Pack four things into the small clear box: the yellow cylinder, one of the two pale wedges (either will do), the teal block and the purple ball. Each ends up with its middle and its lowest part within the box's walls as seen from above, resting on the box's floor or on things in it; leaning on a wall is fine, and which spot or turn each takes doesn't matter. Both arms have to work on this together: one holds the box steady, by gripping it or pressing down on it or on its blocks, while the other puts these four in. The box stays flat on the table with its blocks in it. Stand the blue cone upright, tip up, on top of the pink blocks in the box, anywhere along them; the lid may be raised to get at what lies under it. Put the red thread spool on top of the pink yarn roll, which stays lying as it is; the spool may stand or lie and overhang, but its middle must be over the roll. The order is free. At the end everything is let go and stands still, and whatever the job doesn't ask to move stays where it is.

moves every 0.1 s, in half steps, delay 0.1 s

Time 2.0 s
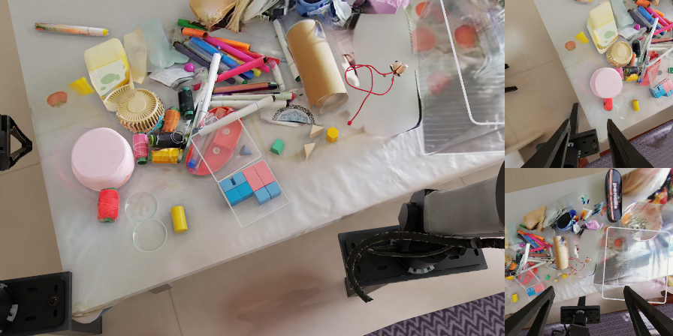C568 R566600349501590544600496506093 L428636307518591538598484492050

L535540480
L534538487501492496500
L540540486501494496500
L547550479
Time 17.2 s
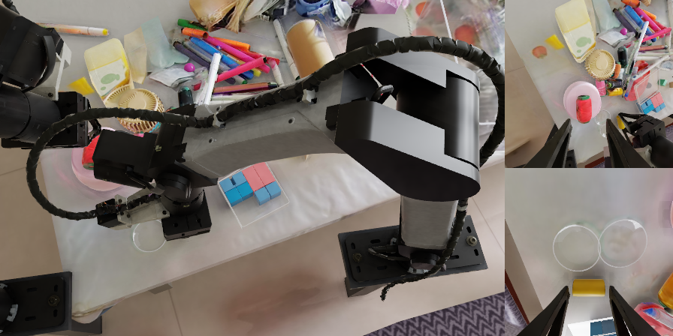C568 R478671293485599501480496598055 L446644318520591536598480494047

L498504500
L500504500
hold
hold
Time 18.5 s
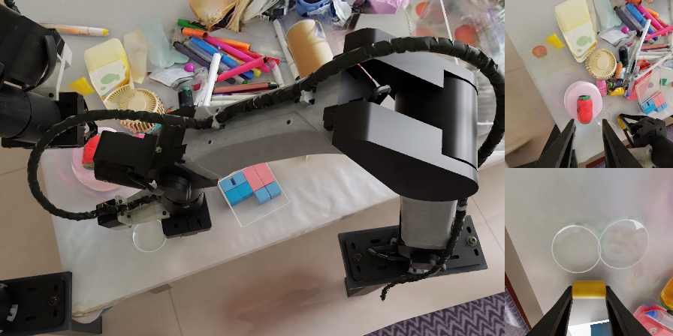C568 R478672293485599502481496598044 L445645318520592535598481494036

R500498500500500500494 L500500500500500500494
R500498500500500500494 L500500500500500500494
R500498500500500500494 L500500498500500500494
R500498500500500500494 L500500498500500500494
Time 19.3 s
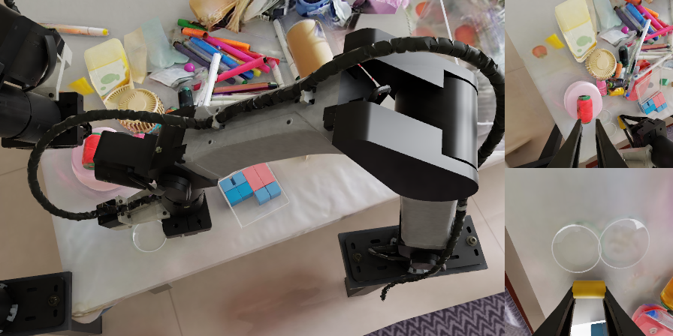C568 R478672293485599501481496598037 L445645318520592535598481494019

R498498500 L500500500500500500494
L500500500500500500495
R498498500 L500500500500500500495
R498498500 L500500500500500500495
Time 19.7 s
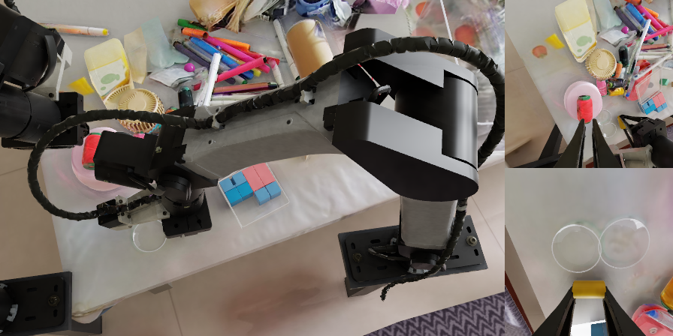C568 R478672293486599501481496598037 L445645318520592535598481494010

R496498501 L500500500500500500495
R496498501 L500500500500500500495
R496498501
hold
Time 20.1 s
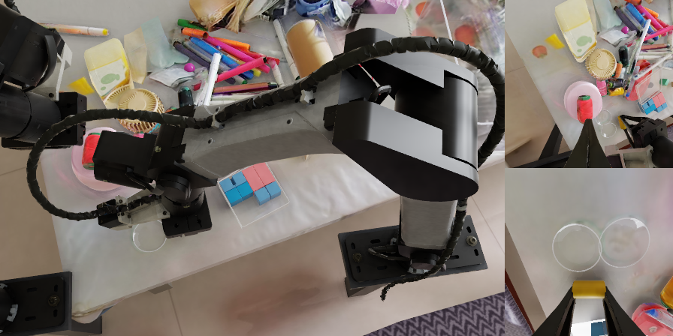C568 R479672293486599501481496598037 L445645318520592535598481494000

hold
R504484497502510500500 L504500499499500496507
R509470495502520498500 L506502499501502494500
R529454489501534496500 L516502500502506488500
R547440487503544495500 L522504499505508483500
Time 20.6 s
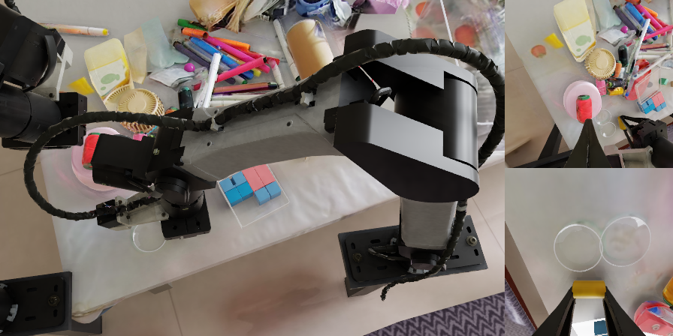C568 R479671292488599502485496599037 L446645318521592534598480494000

R567438486504552497500 L532506499507512477500
R587450485503554495500 L540504500508514472500
R583476489503544491500 L537500504509512476500
R588488493502544490500 L545500505508514474500
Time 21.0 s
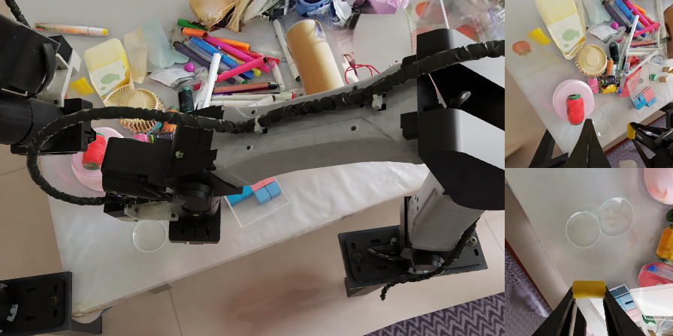C568 R486661288488599505507496600037 L450646316530589533595471490000

R590494492505544491500 L555502504510516470500
R582494493505538493500 L553502502510516474500
R586492495505542493500 L569506500510518470500
R589496498507546495500 L588506496511522466500
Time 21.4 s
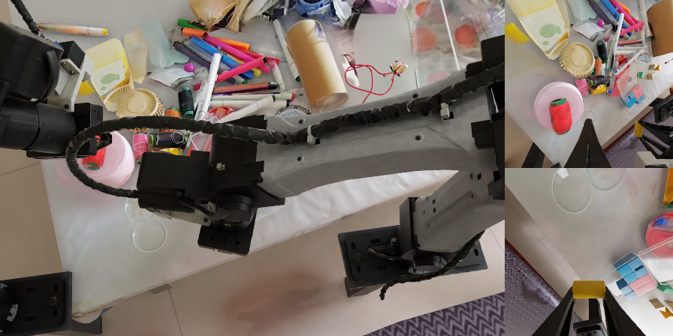C568 R497660285493599508525494597037 L455648316541585532591462485000

R577500500505540495500 L577504498509518468500
R571502503507538495500 L580510496505516469500
R562502509507540495500 L587512497505516469500
R562506509507538495500 L592516492505516469500
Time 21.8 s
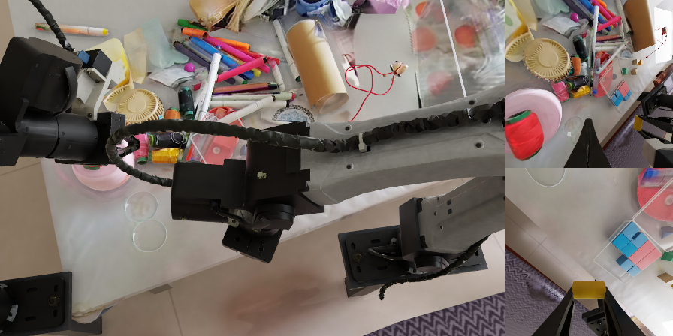C568 R506659284496599510542492590038 L465650314554579530584451476000

R560504511508540497500 L594518490505518469500
R555504514510542496500 L596516491507518465500
R549506515510538496500 L590510494507516467500
R543506520510542496500 L592514492506520463500
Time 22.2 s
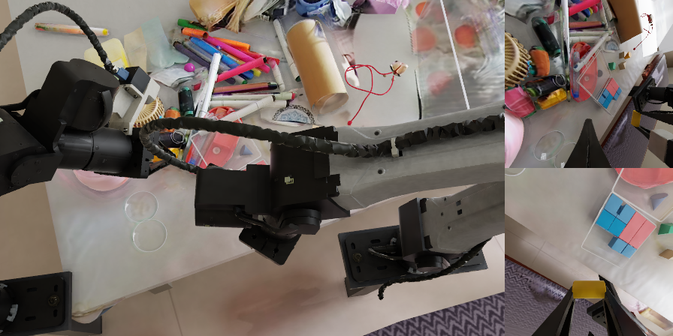C568 R512658284499599513558491581038 L477656311565573523576442470000

R542506522510546496500 L594514490506522461500
R534506521510538496500 L578508492507520465500
R528506524512542496500 L571508489507518467500
R524506527512544498500 L571504489507518467500
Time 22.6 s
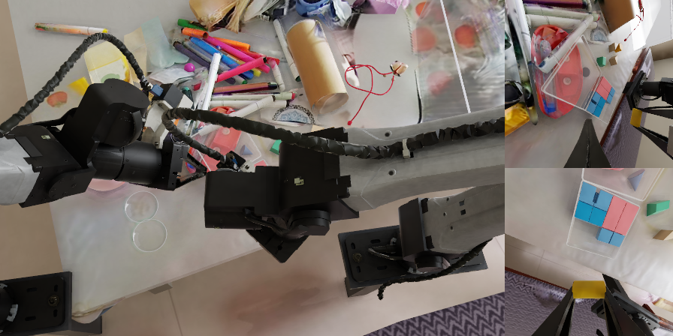C568 R515659284502599515572489569038 L487662309574565516566434465000

R524506525512536498500 L557500491508514472500
R518508528512536496500 L543506489507510479500
R517508532512538496500 L533504493507506483500
R511508535512534496500 L521510495506504487500
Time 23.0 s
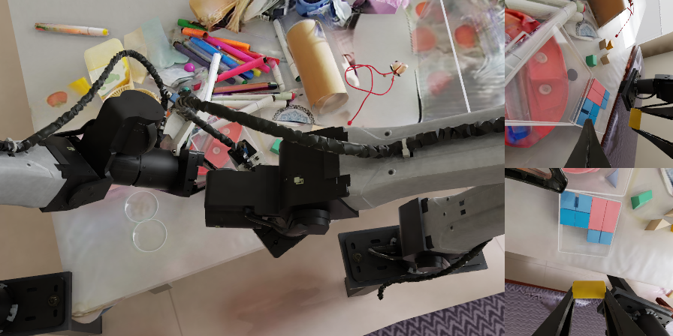C568 R515659286504598517583488555038 L494666307580558513558429461000

R505506536512528496500 L507516495505504491500
R499502535510518498500 L495514495505502491500
R491500534508512501500 L493512497505502491500
R490496528509506503500 L497506496505502493500
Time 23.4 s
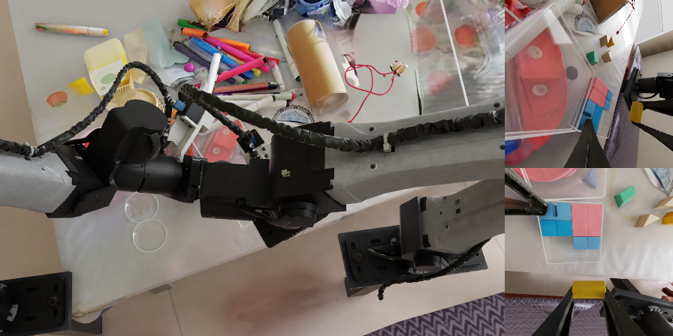C568 R516660289508598518589484544038 L495669306581557513556428460000

R488498526507502503500 L495508497501502496500
R488498526506500501500 L493512495
R484498529506500501500 L491514495
R484498527506498501500 L489518496
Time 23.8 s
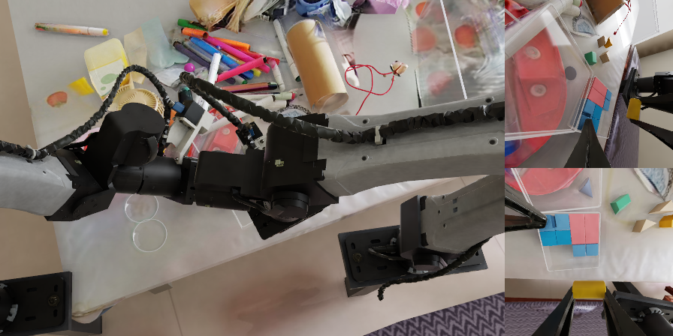C568 R514660291509598518590484541038 L495669306583555513555427458000

R486498524506498501500 L487520494
R491498520506496501500 L487520494
R495498517506496501500 L487520494
R496498515506496501500 L487520494
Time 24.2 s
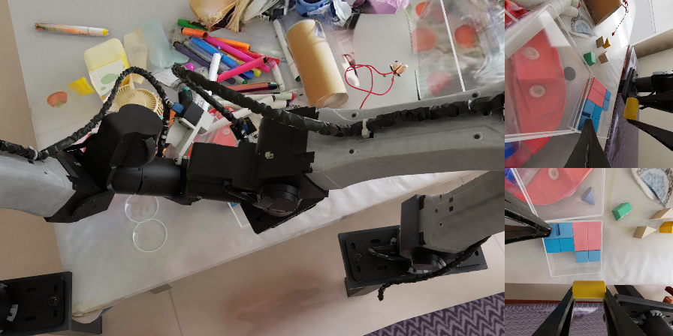C568 R512660293509598518590484541038 L495669306584553513553426458000

R498498514506498501500 L487520494
R498498514506498501500 L487518496
R498498514506498501500 L487518496
R498498512 L487518496497500507500
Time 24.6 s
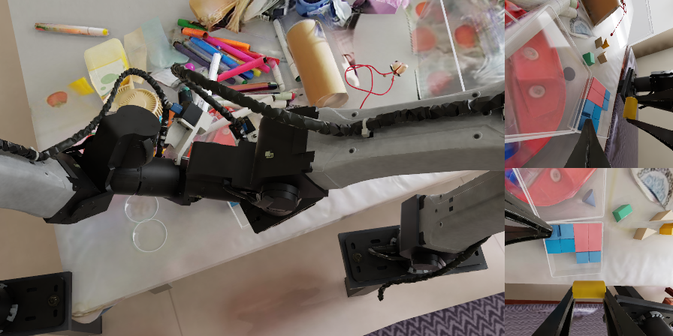C568 R512660294508598519590484541038 L495669306585551513551426457000

R499498508 L487518496497500507500
R501500504 L489518494497500507500
L489516494497500507500
L491516493497500507500
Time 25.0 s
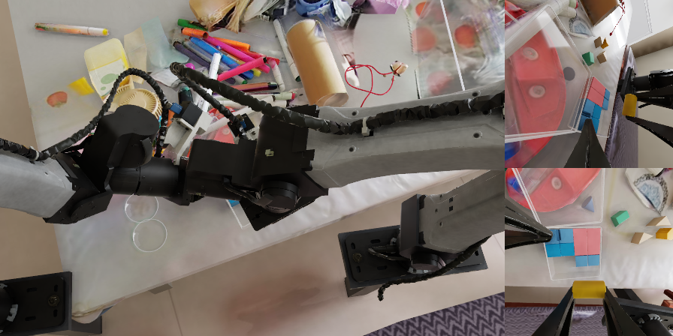C568 R512660295508597521589484542038 L495669306585551513551426456000

L491514495497498507500
L491514495497498507500
L491514495497498507500
L491514495497498507500
L491514495497498507500
L491514495497498507500
L491514495497498507500
L491514495497498507500
L491514495497498507500
L491514495497498507500
R502510502 L489518496497498507500
R502520502 L485524494497498507500
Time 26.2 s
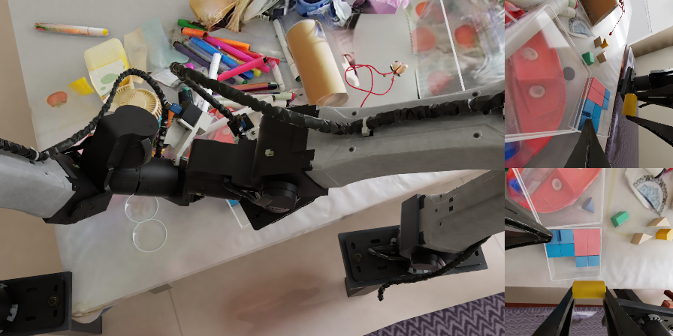C568 R512660295508597521589484542038 L495669306585551513550426456000

R501528504 L485524494497498507500
R498528502 L485524494495498507500
R496528503 L487524494495498507500
R496528503 L487524494493498509500
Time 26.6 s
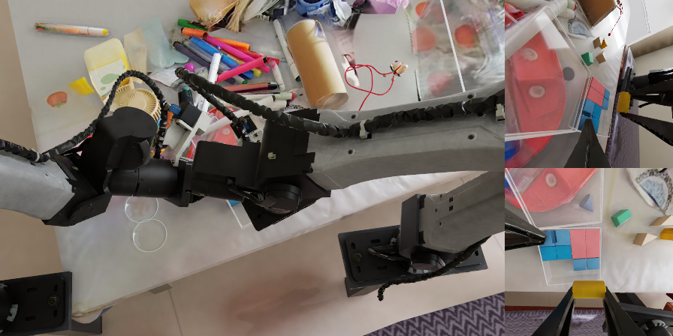C568 R512663296507597521590485541038 L494669306586549513550426455000

R498528502 L487524494493498509500
R498526502 L485524494493498509500
R498524502 L487522494493498509500
R498518502 L487524494493498509500
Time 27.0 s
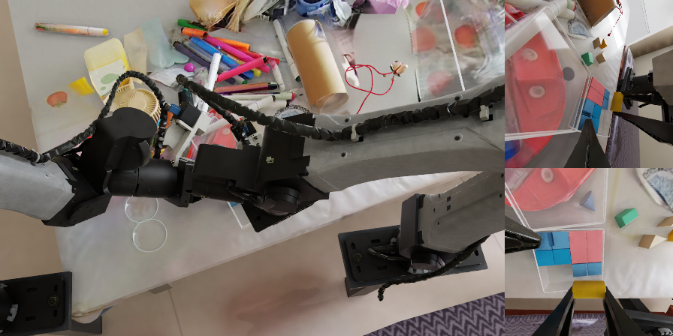C568 R512666296507597521590485541038 L494669306586549513549426455000

R500514500 L487524494493498509500
R500510500 L487524494493498509500
R502510500 L487524494493498509500
R504510499 L487524494493498509500
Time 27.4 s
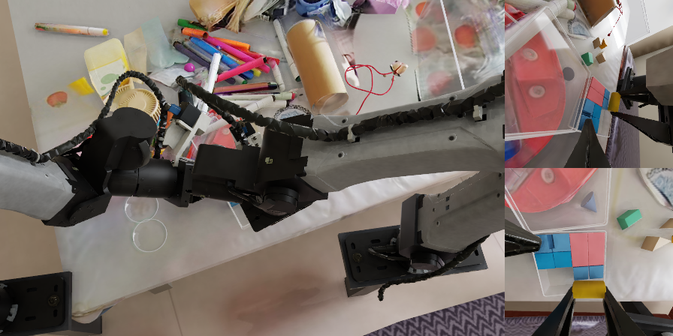C568 R511667296506597522590485541038 L494669306586549513549426455000

R504510499 L487524494493498509500
R504508499 L487524494493498509500
R504504499 L487524494493498509500
L487524494493498509500
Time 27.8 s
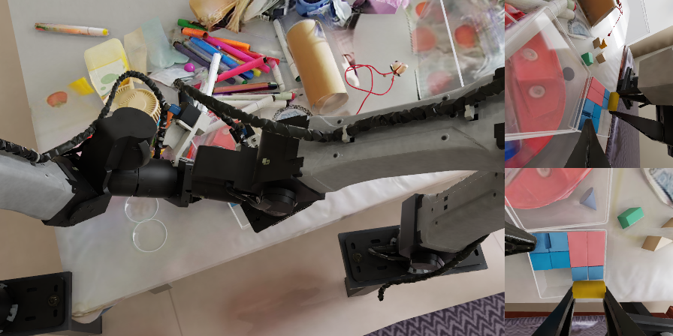C568 R512668296508597521590484541038 L494669306586549513549426455000

L485524494493498509500
L487522496493498509500
L487522494493498509500
L487524494493498509500
R500502500500502500514 L487524494493498509500
R500502500500502500510 L487524494493498509500
R500500498500500500505 L487524494493498509500
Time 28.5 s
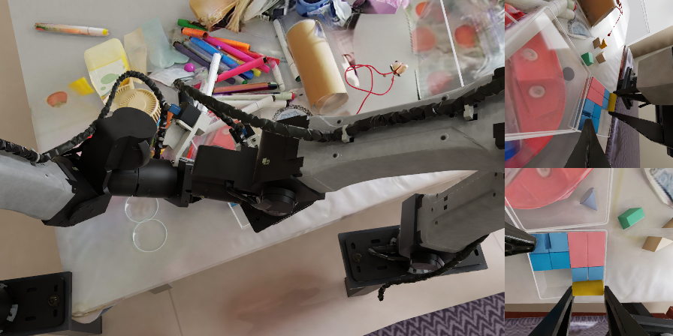C568 R512668296508597521590484541045 L494669306586549513549426455000

L487524494493498509500
L487522494493498509500
L487524494493498509500
R502478498500502500500 L487524494493498509500
R502458498500504500500 L487522494493498509500
R509450507502520502500 L487522494493498509500
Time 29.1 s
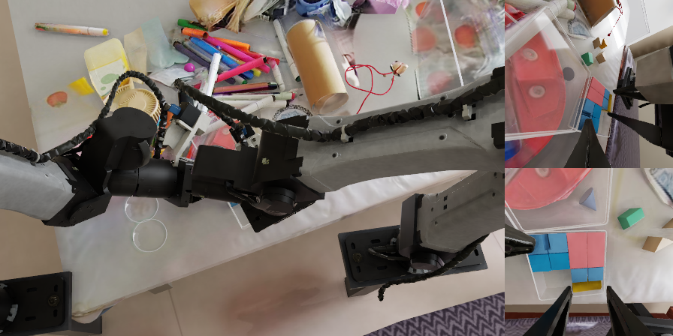C568 R512668296508597521590483541048 L494669306586549513549426455000

R511444519505534503500 L487524494493498509500
R517454530507546505500 L487524494493498509500
R520462537509552505500 L485524494493498509500
R522466539511554506500 L487522494493498509500
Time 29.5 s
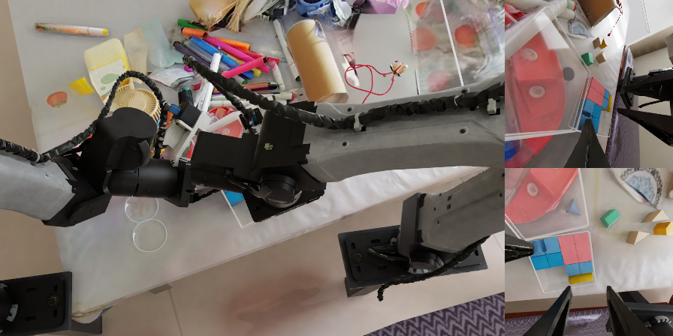C568 R514663298511597520595483528048 L494669306586549513549426455000

R518466540513554506500 L487524494493498509500
R515466542513554508500 L487524494493498509500
R515468542515556508500 L487524494493498509500
R517470542515556508500 L487524494493498509500
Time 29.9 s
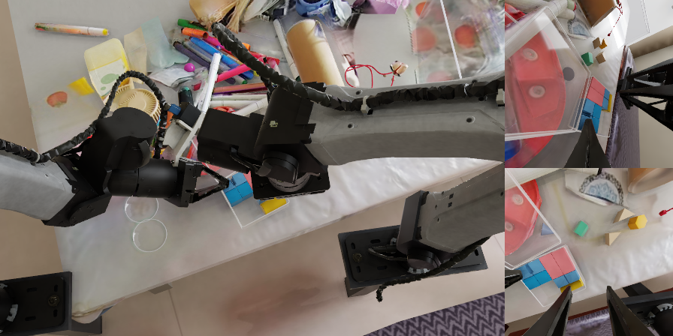C568 R517661304516597521599484502048 L494669306586549513549426455000

R517472542515554508500 L487524494493498509500
R517472544515554508500 L487524494493498509500
R517472544517554507500 L487524494493498509500
R517472544517552507500 L487524494493498509500
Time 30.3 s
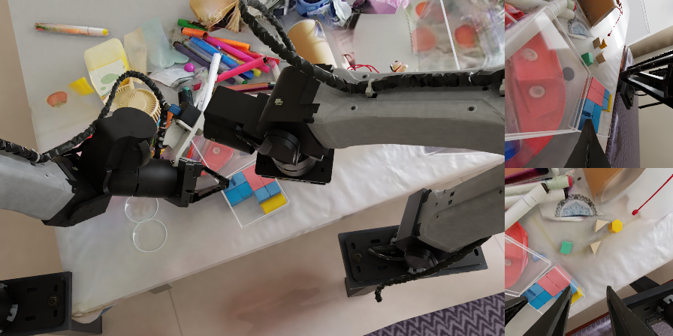C568 R519659310519596521596486475048 L494669306586549513549426455000

R514474540515548506500 L487524494493498509500
R513478534513540504500 L487524494493498509500
R508484527512532502500 L487524494493498509500
R510492523510526500500 L487524494493498509500
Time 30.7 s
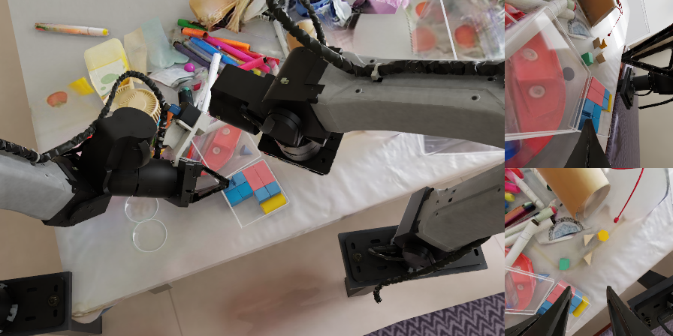C568 R521658315521595521588491454048 L494669306586549513549426455000

R510494523510522500500 L487524494493498509500
R508496525510522500500 L487524494493498509500
R508498525510520500500 L487522494493498509500
R503498520508516501500 L487524494493498509500
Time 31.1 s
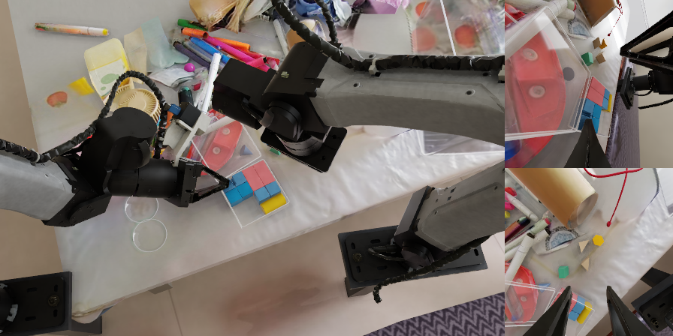C568 R522658317523595521583492445048 L494669306586549513549426455000

R500494516509510503500 L487524494493498509500
R500494512506506501500 L487524494493498509500
R500494512506504501500 L487524494493498509500
R502494510506504501500 L487524494493498509500
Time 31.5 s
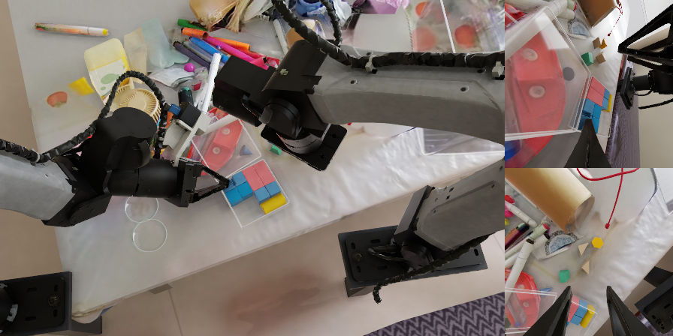C568 R522659318524595521581493441048 L494669306586549513549426455000

R502494510506504499500 L487522494493498509500
R501494508 L487524494493498509500
R501494506 L487524494493498509500
R499494504 L487524494493498509500
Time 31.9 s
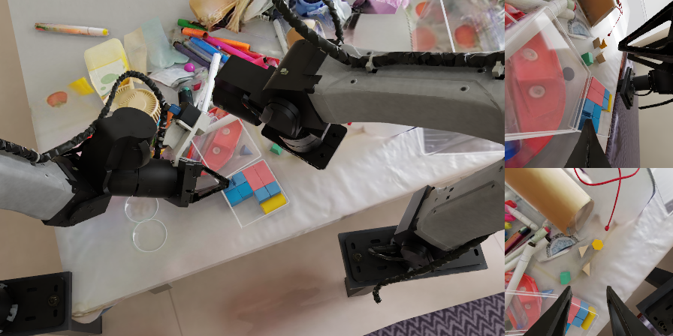C568 R523659319524594523580494440048 L494669306586549513549426455000

R498496502 L487524494493498509500
R498496502 L487524494493498509500
R498496500 L487524494493498509500
L487524494493498509500
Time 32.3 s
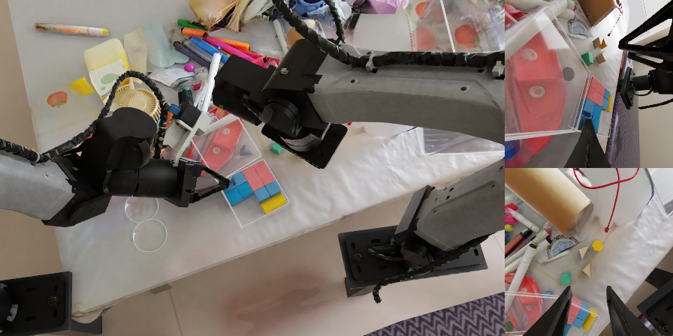C568 R523658319524594524580494440048 L494669306586549513549426455000

L487524494493498509500
L487524494493498509500
L487524494493498509500
L487524494493498509500
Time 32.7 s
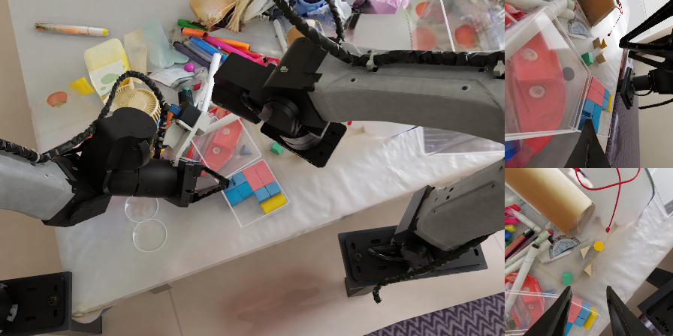C568 R522658320524594524580495440048 L494669306586549513549426455000

L487524494493498509500
L487524494493498509500
L487524494493498509500
R498520502498498502495 L487524494493498509500
R499538504498498502495 L487524494493498509500
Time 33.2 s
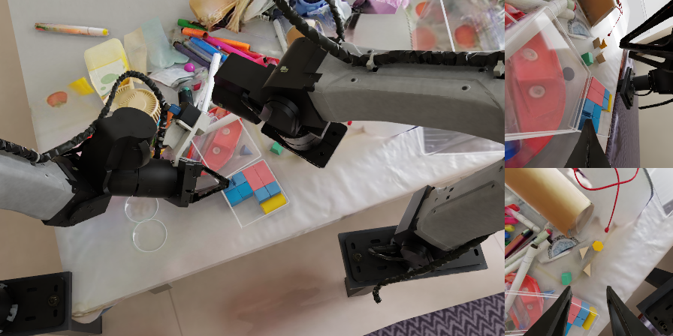C568 R523658319525594524580494440048 L494669306586549513549426455000

R499536504498498502494 L487524494493498509500
R503544504498498500494 L487522494493498509500
R501542504500498502494 L487524494493498509500
R503546504500496502494 L487522494493498509500
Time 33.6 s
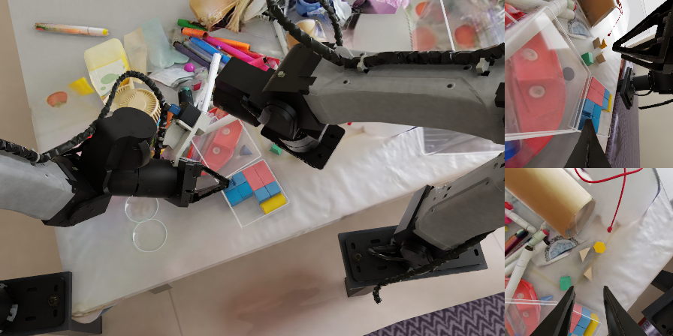C568 R523662320525594523579494439039 L494669306586549513549426455000

R503542504498496502494 L487524494493498509500
R501536506500496502494 L487524494493498509500
R499532504 L487524494493498509500
R500530502 L487524494493498509500
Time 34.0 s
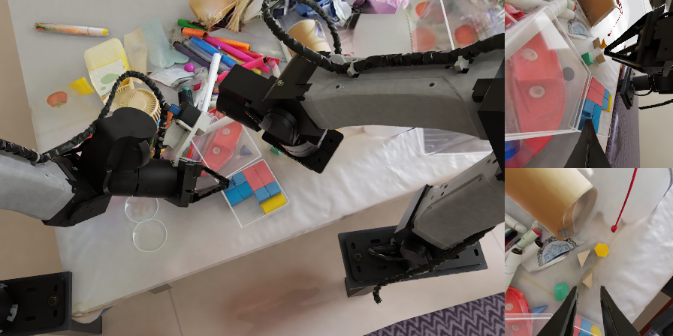C568 R523667321525594523579494439031 L494669306586549513549426455000

R502530502 L487524494493498509500
R504530501 L487524494493498509500
R506524501 L487524494493498509500
R506518501 L487522494493498509500
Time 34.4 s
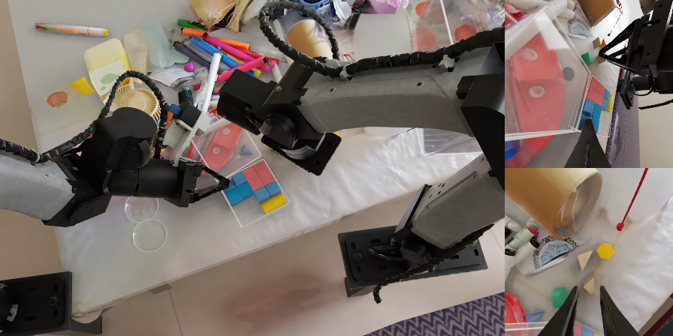C568 R523670321524594524579495439031 L494669306586549513549426455000

R504512499 L487524494493498509500
R506512499 L487524494493498509500
R506512497 L487524494493498509500
R508512497 L487524494493498509500
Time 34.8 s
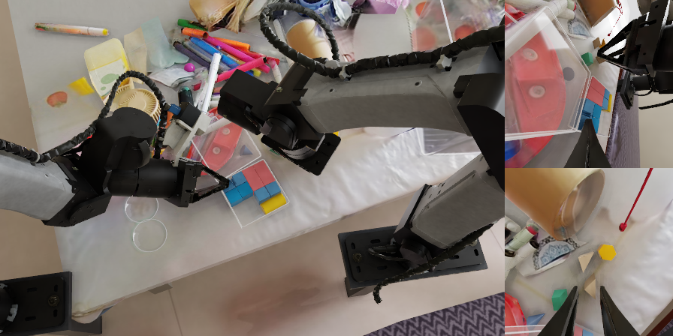C568 R523670321524594524579496439031 L494669306586549513549426455000

R506510497 L487524494493498509500
R502506500 L487524494493498509500
L487524494493498509500
L487524494493498509500
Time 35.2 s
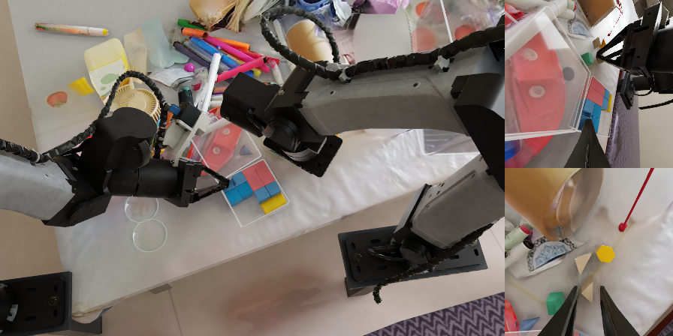C568 R524671321524594524580495440031 L494669306586549513549426455000

L487524494493498509500
L487522494493498509500
L487524494493498509500
L487524494493498509500
R502500498498502500495 L487524494493498509500
R502500498498502500495 L487524494493498509500
R502500498498500500494 L487524494493498509500
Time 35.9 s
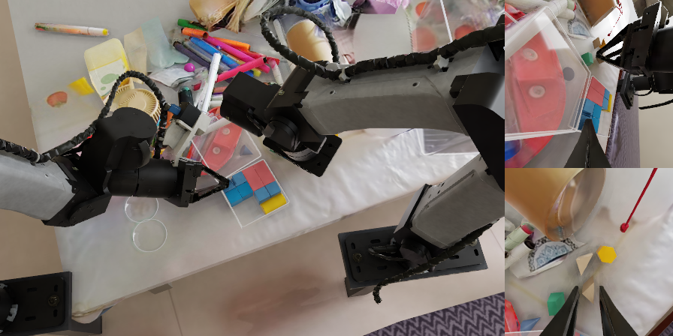C568 R523672321524594524580495440029 L494669306586549513549426455000

R499500496498500500494 L487522494493498509500
R499500496498500500494 L487524494493498509500
R500500498500500500494 L487524494493498509500
R502500498500500500494 L487524494493498509500
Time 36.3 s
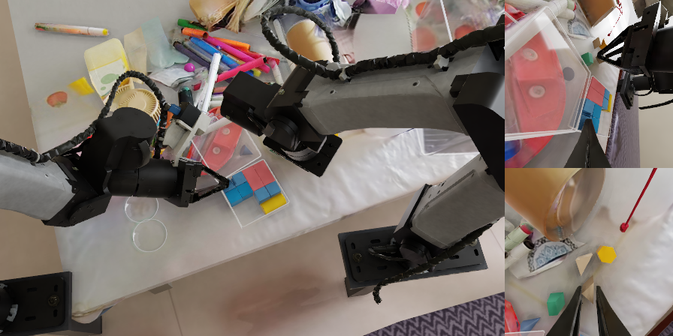C568 R523672321524594524580495440020 L494669306586549513549426455000

R502500498500500500494 L487524494493498509500
R502500498500500500494 L487524494493498509500
R500500498500500500495 L485524494493498509500
R500498500500500500495 L487522494493498509500
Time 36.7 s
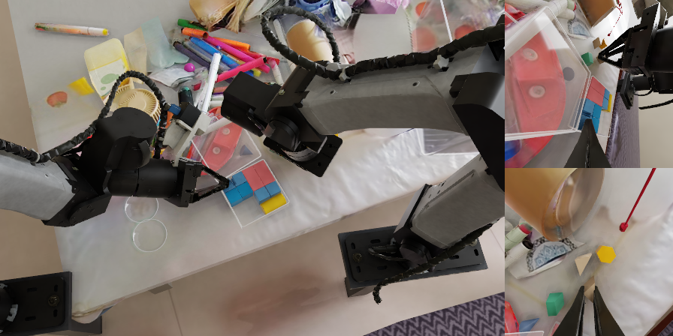C568 R524672321524594523580495440013 L494669306586549513549426455000

R500500500500500500495 L487522494493498509500
R500500500500500500495 L487524494493498509500
R497478494500498500507 L487524494493498509500
R493458491 L487524494493498509500
